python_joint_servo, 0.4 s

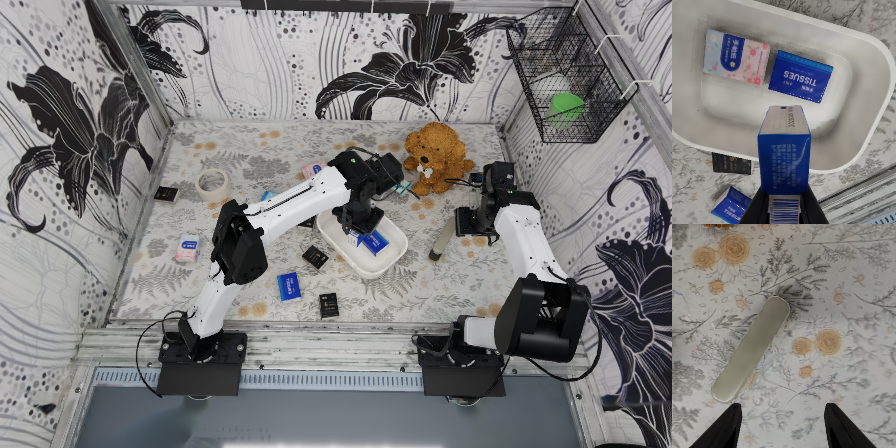R joints -7 74 55 -51 1 -8, 277 -344 132, 34 -6 -94, 0 -100 7, 57. L joints -55 124 122 -81 0 -22, 255 -62 156, 10 -9 -99, -55 -83 3, 19. Camera -191 -4 940, 50 0 -86, 1 -100 1
right.servo_j([-0.126, 1.290, 0.966, -0.896, 0.018, -0.138])
right.gripper.move(0.057)
left.servo_j([-0.962, 2.167, 2.137, -1.408, -0.001, -0.379])
left.gripper.move(0.019)

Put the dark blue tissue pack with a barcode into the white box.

right.servo_j([-0.134, 1.276, 0.976, -0.914, 0.002, -0.133])
left.servo_j([-1.084, 2.328, 2.336, -1.428, -0.008, -0.222])
left.gripper.move(0.008)
